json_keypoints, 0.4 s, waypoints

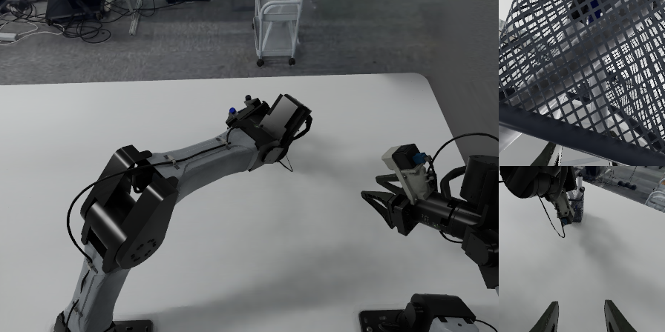R 234 -230 173, 63 53 -56, 64 -77 -1, 45. L 469 22 126, 85 35 -40, -49 82 -31, 42. Camera -2 16 698, 49 -2 -87, -4 -100 0
{"right": {"points": [158.4, -294.2, 240.4, 213.4, -205.5, 173.0, 255.1, -255.5, 172.6]}, "left": {"points": [367.5, -20.3, 173.9, 454.0, 47.6, 116.6, 484.2, -3.3, 135.8]}}

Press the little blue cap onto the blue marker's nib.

{"right": {"points": [158.4, -294.3, 240.5, 213.2, -205.3, 173.1, 255.4, -255.4, 173.0]}, "left": {"points": [362.2, -21.6, 175.1, 449.3, 45.7, 118.0, 479.1, -5.8, 136.9]}}
